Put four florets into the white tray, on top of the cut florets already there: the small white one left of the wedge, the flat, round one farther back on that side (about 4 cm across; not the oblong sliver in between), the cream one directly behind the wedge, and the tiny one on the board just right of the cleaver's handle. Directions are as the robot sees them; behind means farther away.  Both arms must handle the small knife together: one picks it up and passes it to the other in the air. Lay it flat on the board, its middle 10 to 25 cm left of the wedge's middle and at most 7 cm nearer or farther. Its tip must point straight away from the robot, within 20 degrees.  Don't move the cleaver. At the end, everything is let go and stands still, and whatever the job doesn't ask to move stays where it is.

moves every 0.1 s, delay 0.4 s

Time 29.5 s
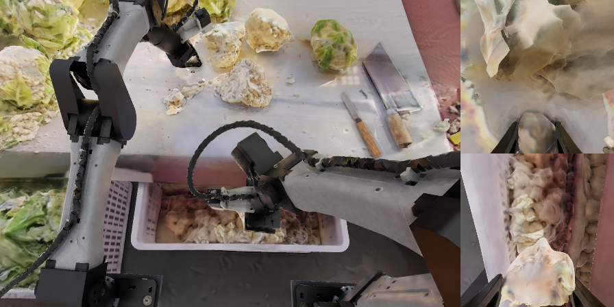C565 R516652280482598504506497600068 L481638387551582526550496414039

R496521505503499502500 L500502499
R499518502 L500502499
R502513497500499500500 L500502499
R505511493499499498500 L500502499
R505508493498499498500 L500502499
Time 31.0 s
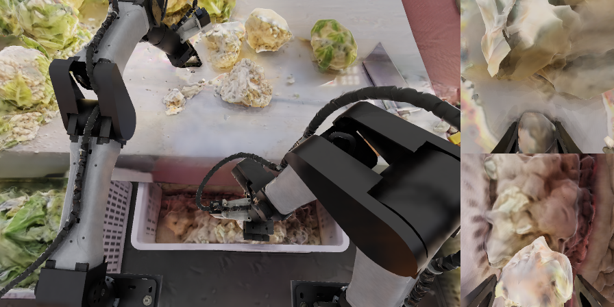C565 R517670279483598504506497600081 L481638387552581526550495414039

R499498501 L500502499
R499498501 L500502499
R499498501 L500502499
R499499501 L500502499
R499499501 L500502499
R499498501 L500502499
R499499501 L500502499
R499499501 L500502499
L500502499
L500502499
L500502499
L500502499
L500502499
L500502499
R501494499499500499500 L500491499501500501500
R502488497 L500480499502500500500
R505479493497500497500 L500468495503501500500
R509474489495500496500 L501455493504501500500
R513465484492500494500 L504441483505502499500
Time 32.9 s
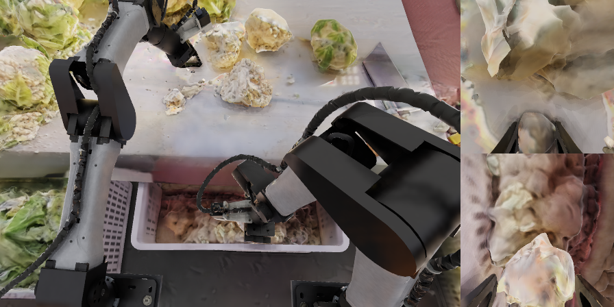C565 R517670279483598504505497600081 L481638387552581526550495414039

R516459481490500492500 L507428479508504498500
R515449485491499493500 L513420470512506497500
R514443488492498494500 L519415469517508496500
R523445496494498495500 L524422460519510494500
R531450503495498496500 L528430456520512493500
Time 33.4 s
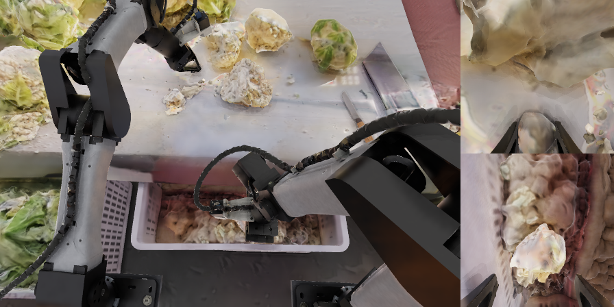C565 R518658277484599503505498600081 L480636378551584517550487414039

R550464512495500495495 L529443450520512492500
R561473518496500495495 L529451448519512491500
R569480522496501495494 L529459449520512490500
R572482524497501496500 L530464452520512490500
R571482526497501497495 L529473454521511489500
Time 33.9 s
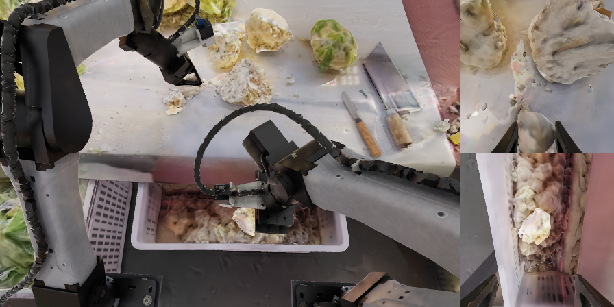C565 R524636281485599504507497600079 L485623352554583513541488410039

R571484526497501497500 L530481454520511489500
R571487524495501496495 L530487454519510489500
R571489522494502497500 L530490457519509488500
R570489522493503497495 L531494458518508488500
R570489522493503498500 L532497459516507487500
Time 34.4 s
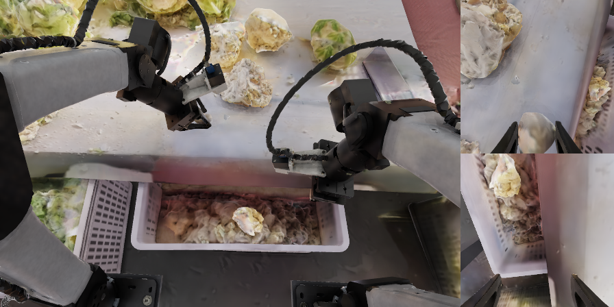C565 R554628295489599507520496598071 L492625321559580509528490405039

R569489521492504498495 L532501464515507487500
R568490519492504499500 L532505468515506487500
R567492517491505500495 L530507484517505486500
R566494515490505501500 L530507497519504485500
R566493516490506501495 L528508518521501484500
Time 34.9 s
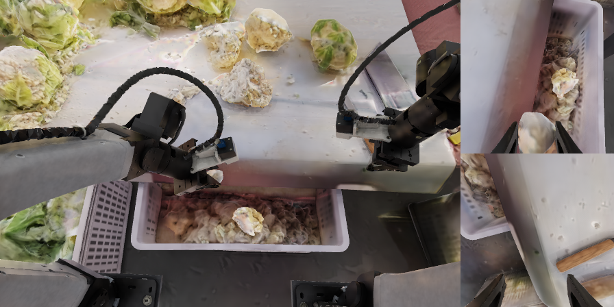C565 R584622308495600507531495595063 L498637291563577503515491401039

R565491516491506501500 L527510529521500484500
R558494518494506500500 L524512533520499486500
R551499518497505500500 L523513533518499487500
R536517514496503501500 L522513530516500489500
R525533512496501502500 L520514528514500490500
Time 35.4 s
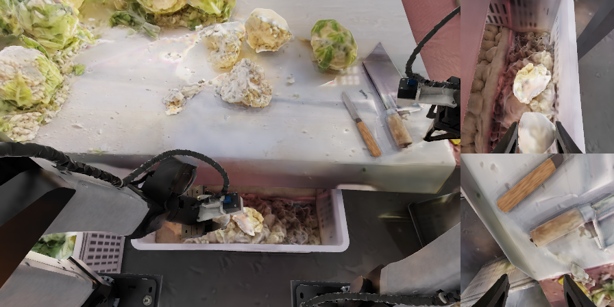C565 R615616322501600506541494591056 L501653277567575500507493401039

R511544503493500505500 L521510529514500490500
R504545498492500506500 L521508530513500491500
R503532496494500504500 L519504527512500492500
R504519497496500503500 L515505520509500494500
R504511498 L513502516507500495500
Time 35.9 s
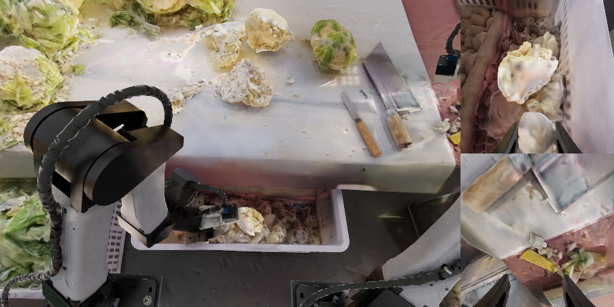C565 R631619331505600508546491588056 L501669276567574501508494400039

R504511497 L511500514506500496500
R502513494496500502500 L512495517507500495500
R501514493496500503500 L512493517507500495500
R500513493496500503500 L512493516507500495500
R500508495497500502500 L512493516506500496500
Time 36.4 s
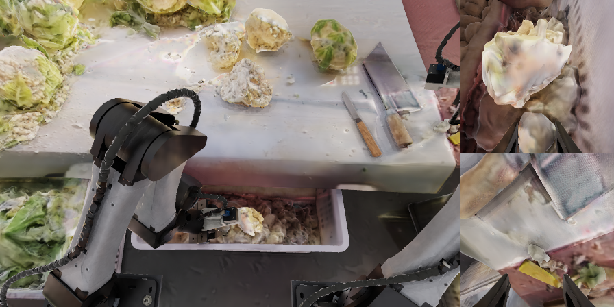C565 R631623332503600506546493589056 L501676277568574502508495400039

R500503497 L512492516506500496519
R499498500 L512492516506500496519
R500497501 L511493515506500496513
R500497501 L510494512504500497500
R500497501 L509493511504500497500
